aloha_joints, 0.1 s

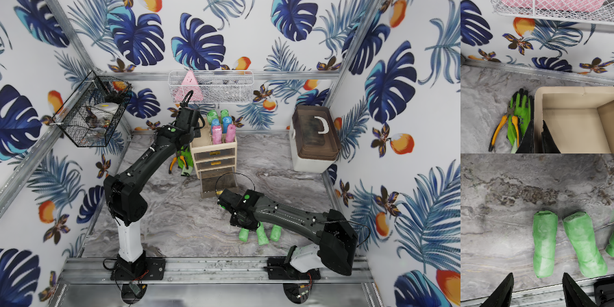R joints 57 81 58 -63 8 72, 153 -112 95, 14 -1 -99, -26 -97 -2, 54. L joints -28 115 116 -42 -30 -24, 521 129 274, 81 15 -57, 18 -98 -1, 8. Camera -116 -58 886, 62 0 -78, 0 -100 0
[-0.482, 2.007, 2.030, -0.728, -0.528, -0.414, 0.08, 0.998, 1.410, 1.019, -1.108, 0.140, 1.256, 0.57]

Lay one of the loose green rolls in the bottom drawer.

[-0.482, 2.007, 2.030, -0.728, -0.528, -0.414, 0.00, 0.996, 1.388, 0.985, -1.120, 0.146, 1.254, 0.56]
